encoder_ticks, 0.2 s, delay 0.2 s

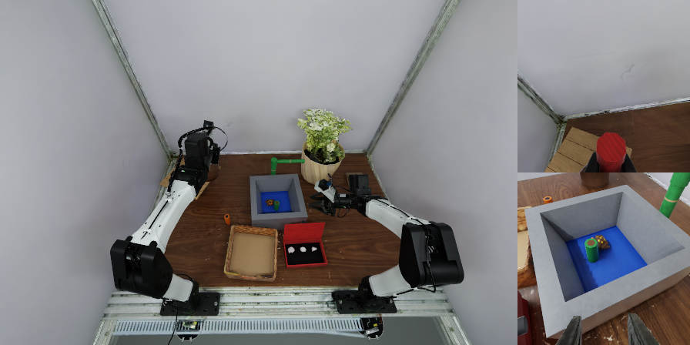R joints 1 87 49 -13 -54 -46, 337 -159 148, 33 82 -47, 93 -37 0, 40. L joints -11 85 78 -11 -15 11, 474 255 348, 95 7 -30, -2 -96 -27, 17. Camera -121 62 873, 65 0 -76, -1 -100 -1
2063,3040,2601,1897,1432,1521,40,1924,3015,2937,1918,1879,2177,17

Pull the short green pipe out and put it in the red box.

2063,3040,2601,1897,1432,1521,40,1999,3054,2947,1987,1889,2189,0
